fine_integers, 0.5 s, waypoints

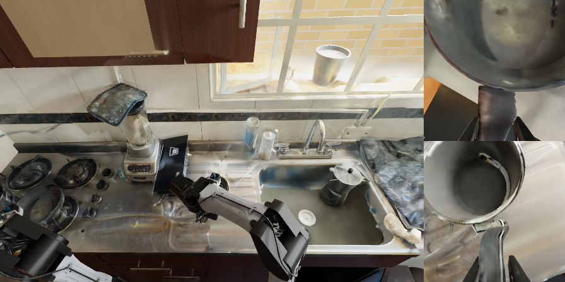R 274 -26 294, 39 -17 -90, -36 -93 2, 28. L 166 614 267, 36 26 -90, 49 -87 -6, 37. Camera -116 -62 1043, 70 4 -71, 2 -100 -3
27402,-2603,29419,29201,-5437,6529,2843,16611,61405,26684,-28182,-7166,-6265,3737

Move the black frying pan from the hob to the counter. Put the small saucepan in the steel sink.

27614,-2853,31182,29109,-5603,7033,0,16922,61590,29055,-27733,-6884,-6825,0
